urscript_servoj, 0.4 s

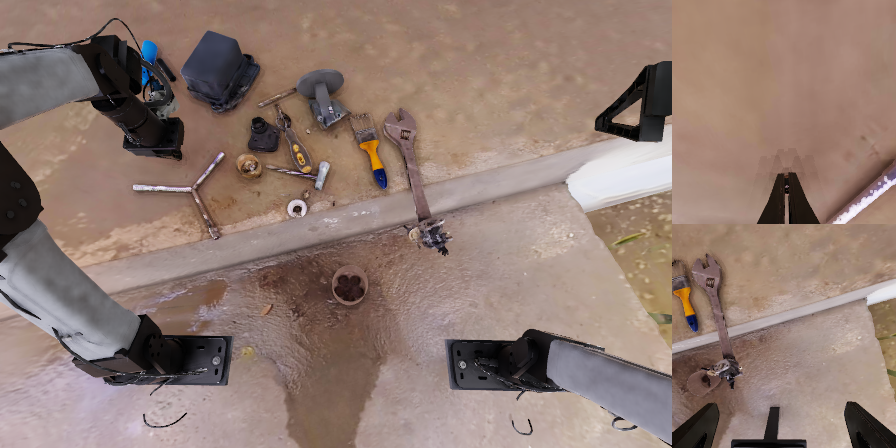R joints -13 77 98 -85 -6 -11, 273 -345 531, 45 1 -89, -1 -100 -1, 90. L joints 9 117 86 -51 1 7, 409 362 268, 14 1 -99, 4 -100 -1, 5. Camera 44 2 786, 37 1 -93, 2 -100 -1
servoj([-0.2293, 1.3487, 1.7071, -1.4751, -0.1117, -0.1969]) # right
rq_move(5) # right
servoj([0.1528, 2.0388, 1.4981, -0.8901, 0.0119, 0.1161]) # left
rq_move(242) # left

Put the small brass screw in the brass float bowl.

rq_move(4) # right
servoj([-0.0217, 1.8920, 1.4815, -0.9867, -0.0232, -0.0697]) # left
rq_move(251) # left
